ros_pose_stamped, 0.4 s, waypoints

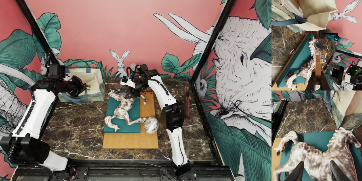R 410 -2 215, -10 78 -62, 99 1 -14, 46. L 398 230 301, 59 -42 -69, 49 -49 72, 7. Camera -123 -61 900, 64 0 -77, 1 -100 1
right_pose: {position: {x: 0.4101, y: -0.0016, z: 0.2145}, orientation: {x: -0.656, y: -0.618, z: -0.255, w: 0.351}}
right_gripper: {position: 0.0455}
left_pose: {position: {x: 0.3976, y: 0.2301, z: 0.3009}, orientation: {x: 0.841, y: 0.371, z: 0.199, w: 0.340}}
left_gripper: {position: 0.0074}

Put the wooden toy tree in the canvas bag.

right_pose: {position: {x: 0.4531, y: -0.0992, z: 0.2040}, orientation: {x: -0.825, y: -0.474, z: -0.196, w: 0.236}}
right_gripper: {position: 0.0450}
left_pose: {position: {x: 0.4990, y: 0.3091, z: 0.3290}, orientation: {x: 0.715, y: 0.579, z: 0.268, w: 0.287}}
left_gripper: {position: 0.0000}
